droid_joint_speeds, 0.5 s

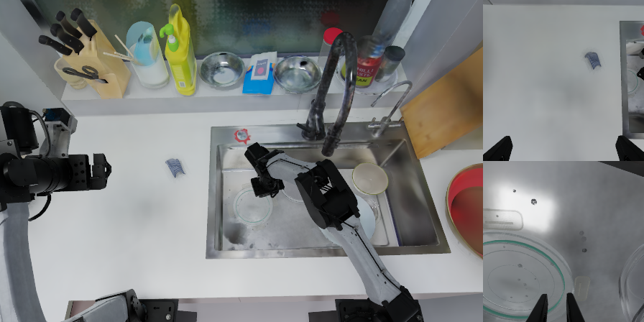R joints 34 157 111 -43 0 18, 401 -45 -156, 2 1 -100, 27 -96 -1, 19. L joints 14 75 98 -85 7 11, 268 357 312, 49 0 -87, 2 -100 1, 95. Camera 0 21 861, 46 2 -89, 0 -100 -2

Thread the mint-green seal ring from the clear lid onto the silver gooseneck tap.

[0.00, 0.00, 0.01, -0.01, 0.00, 0.00, 0.81, 0.00, 0.00, 0.00, 0.00, 0.00, 0.00, 0.00]
